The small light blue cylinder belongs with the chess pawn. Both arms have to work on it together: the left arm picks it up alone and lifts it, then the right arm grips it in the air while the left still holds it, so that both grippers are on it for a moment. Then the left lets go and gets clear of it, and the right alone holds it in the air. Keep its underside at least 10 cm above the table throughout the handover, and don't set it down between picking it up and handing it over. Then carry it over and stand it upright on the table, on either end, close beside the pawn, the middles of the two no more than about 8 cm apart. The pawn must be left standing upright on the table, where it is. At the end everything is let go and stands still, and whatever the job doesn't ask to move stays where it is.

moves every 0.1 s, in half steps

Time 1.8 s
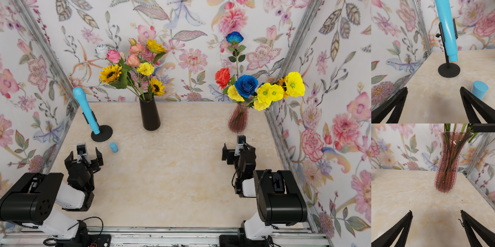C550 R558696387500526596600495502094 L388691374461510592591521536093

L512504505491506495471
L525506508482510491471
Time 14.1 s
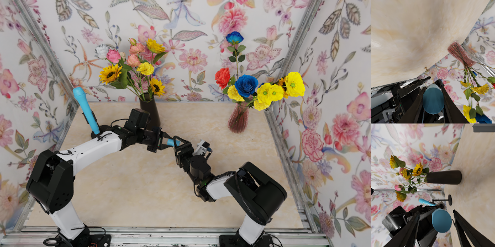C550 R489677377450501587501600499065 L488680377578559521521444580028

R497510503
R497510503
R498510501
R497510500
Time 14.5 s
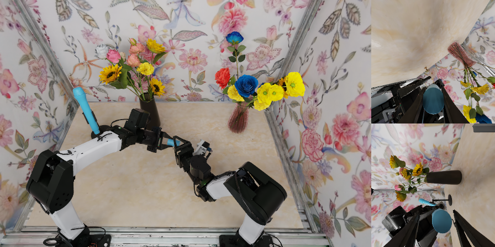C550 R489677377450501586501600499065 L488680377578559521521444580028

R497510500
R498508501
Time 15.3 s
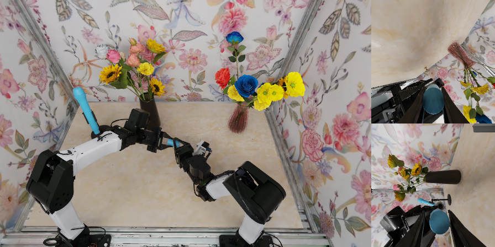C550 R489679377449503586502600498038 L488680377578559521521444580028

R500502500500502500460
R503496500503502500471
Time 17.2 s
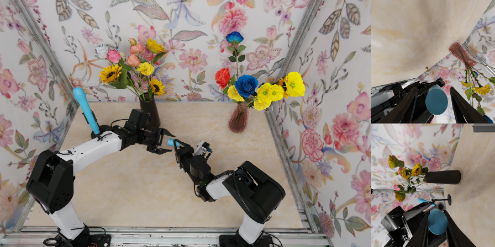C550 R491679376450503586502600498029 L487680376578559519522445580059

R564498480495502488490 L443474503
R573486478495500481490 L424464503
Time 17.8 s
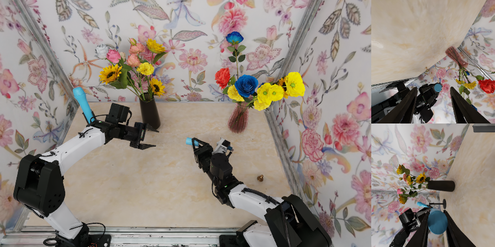C550 R511671372456510589517599497029 L469676379578559521520445581059

R576572463463498437490 L448472491
R578572459462498435490 L474478488
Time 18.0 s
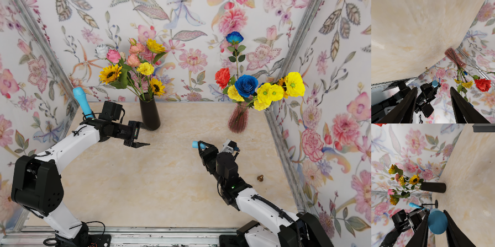C550 R517674370460522589530595490029 L464675380578559521520445581059

R579562461465498438490 L494482484
R579546461469498440490 L501484486
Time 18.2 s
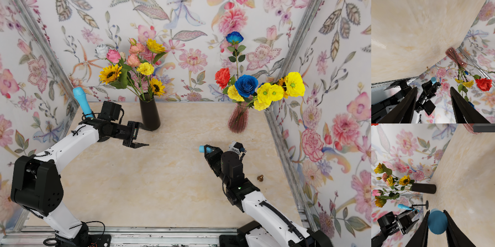C550 R524677368465533588542589483029 L463675379578559520521445581059

R579540461470496442490 L501482489
R579538458471496443490 L501482492
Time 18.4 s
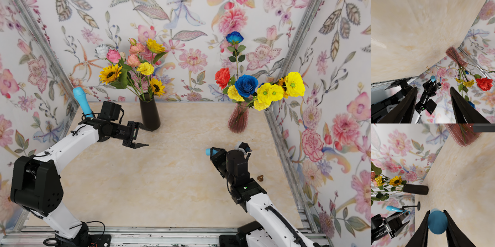C550 R531679366471542586553582478029 L463674378578559520521445581059

R578536456471496443490 L501484494
R580534455473496445490 L500490497
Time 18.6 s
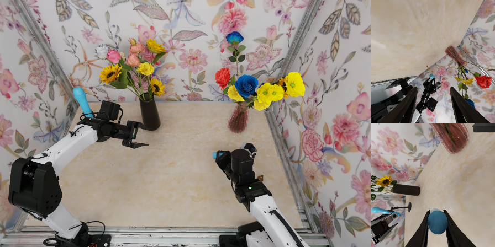C550 R538681363478550584563573472029 L463673378579558520521444580059

R581532456473496445490
R581530456474496446490
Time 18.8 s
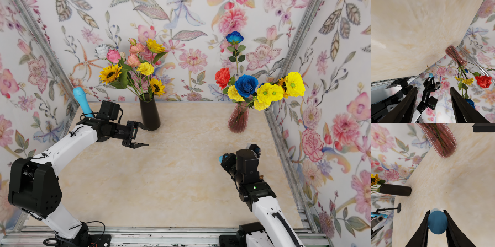C550 R545684361486558581571563468029 L463672378579558520521444580059

R579528458474496446490
R579528458477496447490
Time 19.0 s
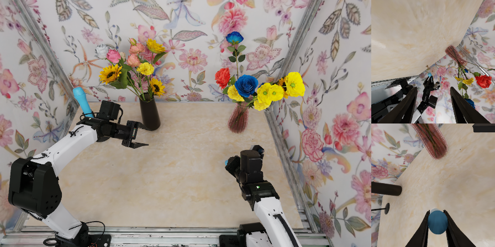C550 R551686358493564577578552464029 L463672378579558520521444580059

R583528460478498445490
R585528461478500445490
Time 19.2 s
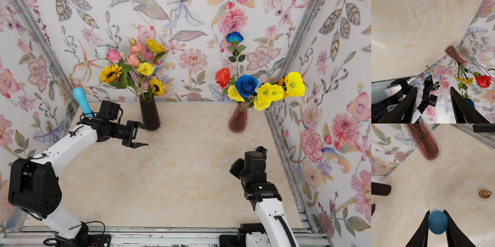C550 R557688356501567574583541462029 L463672378579558520521444580059

R560520472484500459490
R554526471484500462490
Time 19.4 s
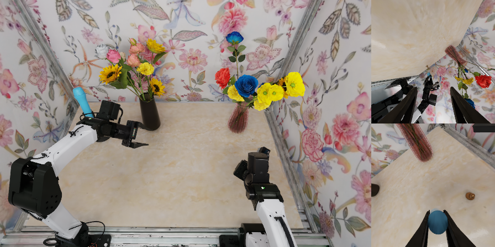C550 R562689354508569572586531461029 L463672378579558520521444580059

R550532472483500464490
R552536472482502466490
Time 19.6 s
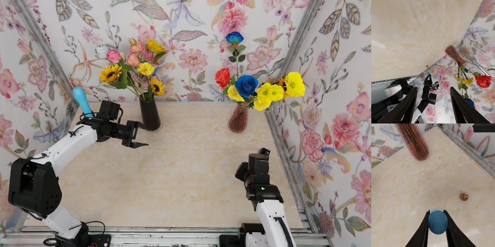C550 R565692353513570570589524460029 L463672378579558520521444580059

R541526477485502473490
R532520482488502476490
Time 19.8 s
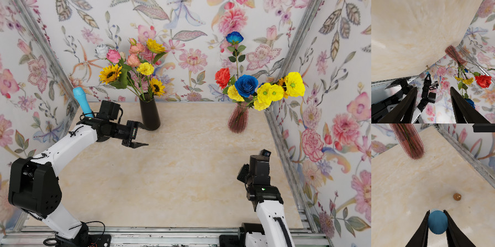C550 R568693352517571568590517459029 L463672378579558520521444580059

R527520483491502479490
R527522485491502479490
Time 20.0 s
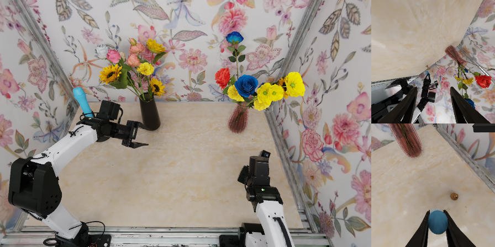C550 R569695350520572566591512459029 L463672378579558520521444580059

R527518488493502482490
R525512492496502483490
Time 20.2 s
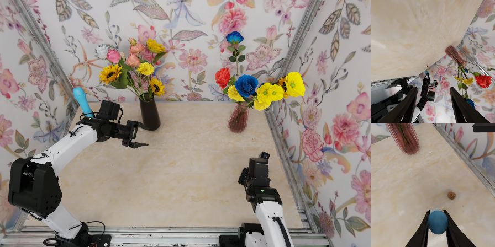C550 R570697350523572565591508459029 L463672378579558520521444580059

R522510495497504484490
R521510493497504484490
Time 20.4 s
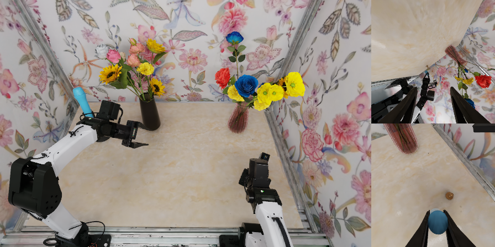C550 R571698349525572564591505459029 L463672378579558520521444580059

R522510495496504485490
R517506496498504488490
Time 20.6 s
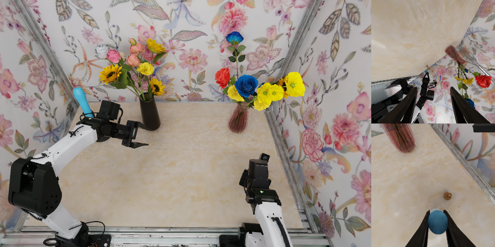C550 R572699349527572564591503458029 L463672378579558520521444580059

R513502497498502491490
R509498498499502493490
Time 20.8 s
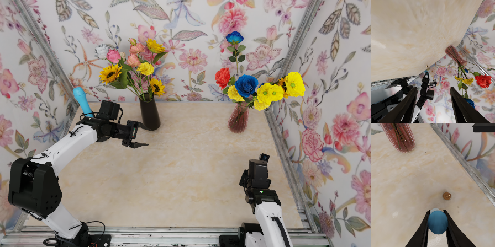C550 R573699349528572564591501459029 L463672378579558520521444580059

R509498498
R507498499
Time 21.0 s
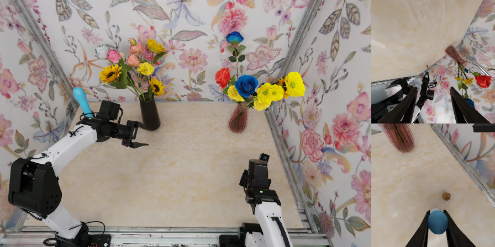C550 R573699349529572564591501458029 L463672378579558520521444580059

R507498496
R506500498
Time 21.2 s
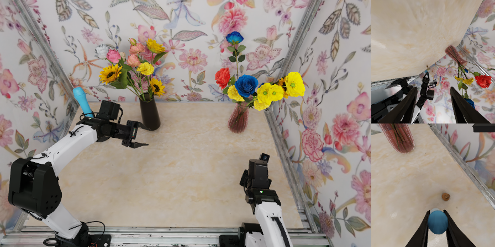C550 R574699349530571564591500458029 L463672378579558520521444580059

R503500497
hold
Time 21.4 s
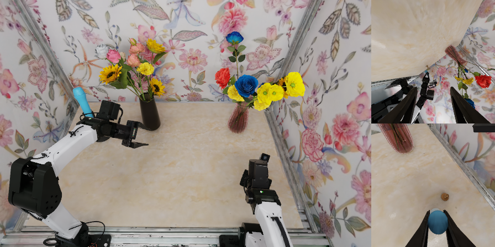C550 R574699349530571563591499457029 L463672378579558520521444580059

hold
hold
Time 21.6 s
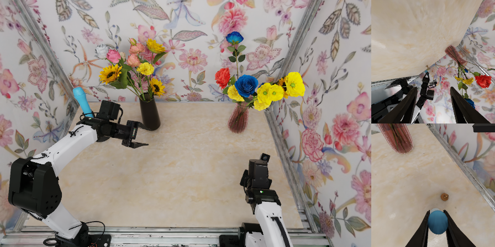C550 R574699349531571563590499457029 L463672378579558520521444580059

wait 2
R499510498
R498520501
R498532501
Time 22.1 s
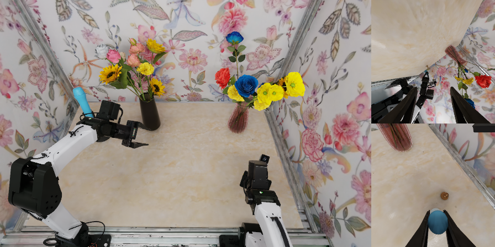C550 R574701348531572562590498457029 L463672378579558520521444580059

R498536504
R498522507
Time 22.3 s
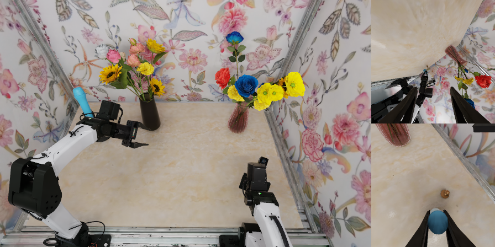C550 R574705347531573561590498457029 L463672378579558520521444580059

R497516513
R497510515507500502490
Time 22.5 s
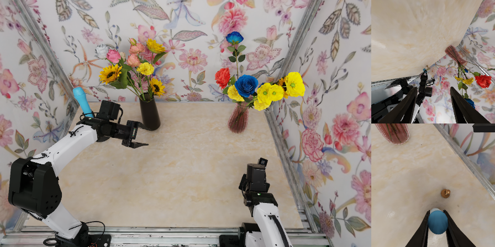C550 R574707347531573561590498457029 L463672378579558520521444580059

R497514513507500502490
R498510510
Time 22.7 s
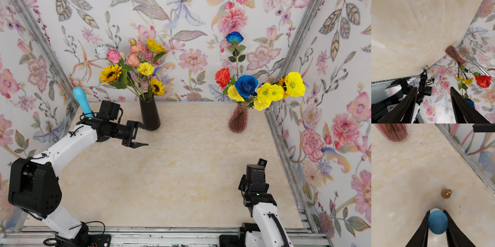C550 R574709347531573561590498457029 L463672378579558520521444580059

R498508510506500501490
R496506511
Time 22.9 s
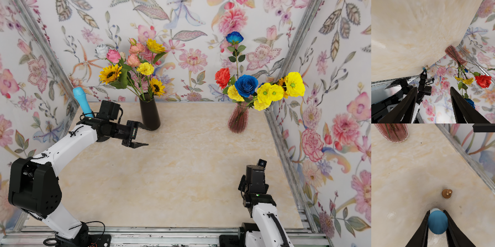C550 R574709348531572562590498457029 L463672378579558520521444580059

R496512508
R496514508
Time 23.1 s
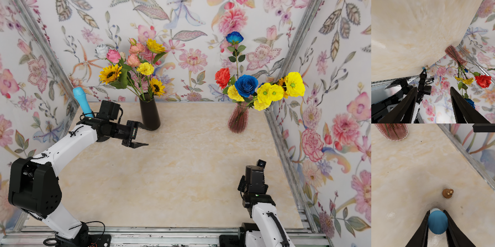C550 R574711348531572562590498457029 L463672378579558520521444580059

R498512507
R498504510
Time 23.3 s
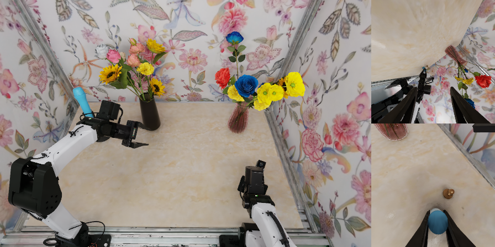C550 R574711348531572562590498457029 L463672378579558520521444580059

R497502505
R497502503
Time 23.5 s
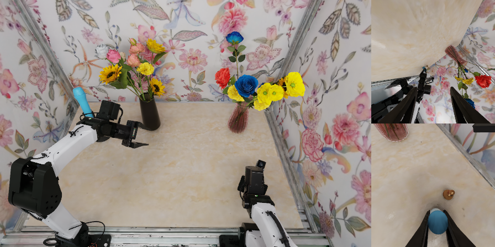C550 R574711349531571563590498457029 L463672378579558520521444580059

R496502501
R496502501
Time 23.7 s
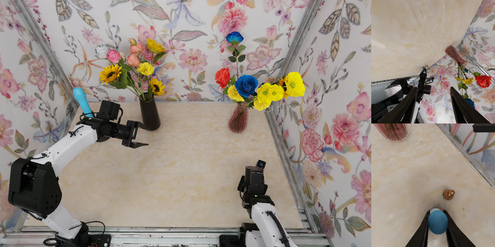C550 R574711349531571563590498457029 L463672378579558520521444580059

R496502501
hold
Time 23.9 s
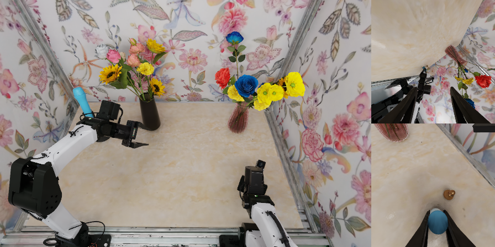C550 R574711349531571563590498457029 L463672378579558520521444580059

R498502501500500503527
R498502501500500503527
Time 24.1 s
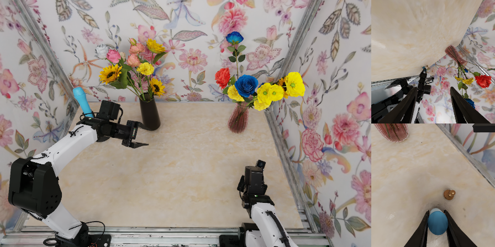C550 R574712349531571563590499457042 L463672378579558520521444580059

R499502498500500503523
hold
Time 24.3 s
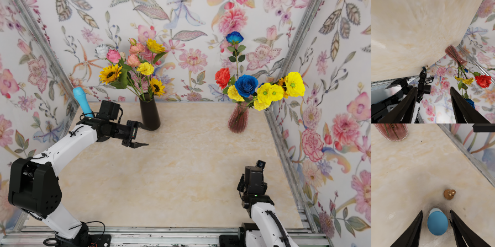C550 R574712349531572563590499457054 L463672378579558520521444580059

hold
hold
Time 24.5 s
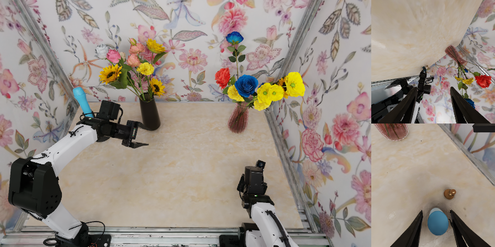C550 R574712349531572563590499457054 L463672378579558520521444580059

R495484494
R493466488
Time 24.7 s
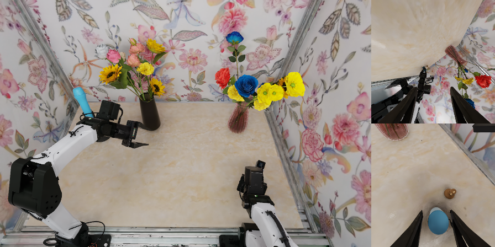C550 R573712348530572563590499457054 L463672378579558520521444580059

R489442478
R487422475
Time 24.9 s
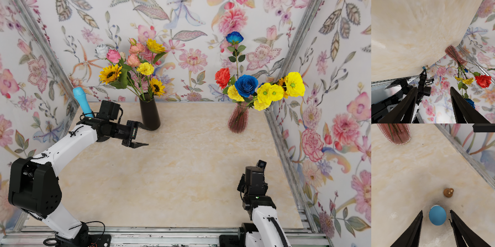C550 R572706347529570565591501458054 L463672378579558520521444580059

R487418469
R492426460492502496500
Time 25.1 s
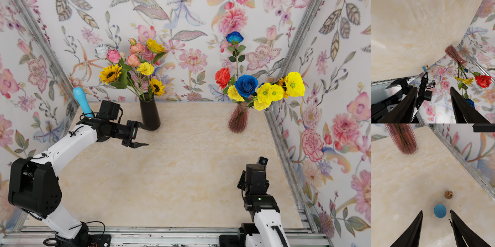C550 R570698347528568568591503459054 L463672378579558520521444580059

R499460462486504496500
R504486468486504496500
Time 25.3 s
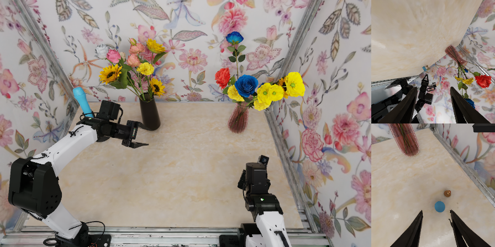C550 R570695345528569567591503459054 L463672378579558520521444580059

R509500477488506495500
R509498485493504495500
